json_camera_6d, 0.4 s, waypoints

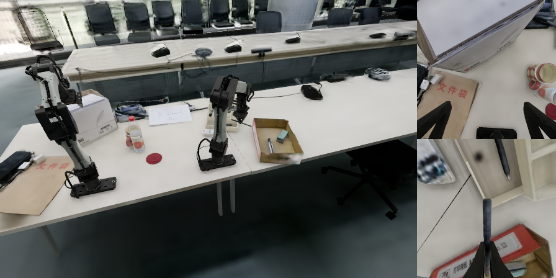R 197 -106 1328, 7 71 71, 53 -62 57, 7. L -674 -158 1058, -13 42 90, 96 -18 23, 94. Camera 849, 0 -78 -63
{"right": {"position": [0.197, -0.106, 1.328], "rotation": [-0.842, -0.336, 0.422, 0.535, -0.624, 0.570], "gripper": 0.007}, "left": {"position": [-0.674, -0.158, 1.058], "rotation": [-0.256, -0.889, 0.381, 0.957, -0.178, 0.228], "gripper": 0.094}}

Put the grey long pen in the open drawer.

{"right": {"position": [0.105, -0.131, 1.394], "rotation": [-0.983, -0.109, 0.146, 0.173, -0.813, 0.557], "gripper": 0.000}, "left": {"position": [-0.674, -0.158, 1.058], "rotation": [-0.256, -0.889, 0.381, 0.957, -0.178, 0.228], "gripper": 0.094}}
